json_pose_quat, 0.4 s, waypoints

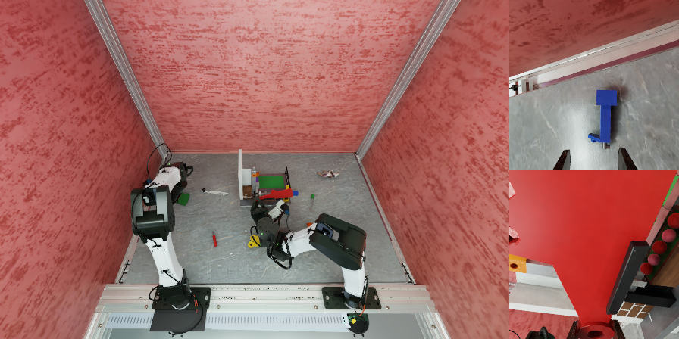R 334 34 143, 98 19 -6, -1 -25 -97, 26. L 324 454 88, -20 61 -77, 90 -19 -38, 35. Camera -126 56 892, 64 -1 -77, 0 -100 1
{"right": {"position": [0.334, 0.034, 0.143], "rotation": [0.469, -0.616, 0.391, -0.498], "gripper": 0.026}, "left": {"position": [0.324, 0.454, 0.088], "rotation": [0.324, -0.765, -0.547, -0.104], "gripper": 0.035}}

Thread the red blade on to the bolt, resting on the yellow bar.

{"right": {"position": [0.339, 0.035, 0.145], "rotation": [0.471, -0.614, 0.391, -0.498], "gripper": 0.000}, "left": {"rotation": [0.324, -0.765, -0.546, -0.103], "gripper": 0.034}}
